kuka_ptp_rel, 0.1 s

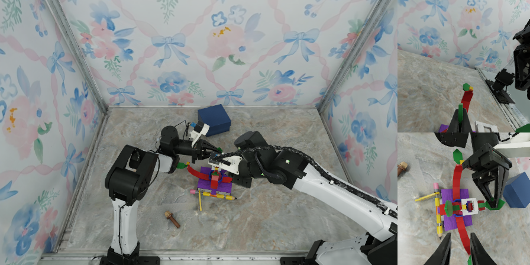R joints 49 81 76 -48 1 -31, 249 -24 221, 40 45 -80, 91 -26 31, 23. L joints -20 119 60 68 80 -28, 347 3 178, -18 -98 3, -92 18 34, 4. Camera -119 70 881, 62 0 -78, 0 -100 0

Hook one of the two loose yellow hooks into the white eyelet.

R: PTP_REL {A1 -2.14, A2 -1.44, A3 -1.45, A4 0.62, A5 -2.98, A6 2.25}
R: GRIP(23.6)
L: GRIP(0.0)
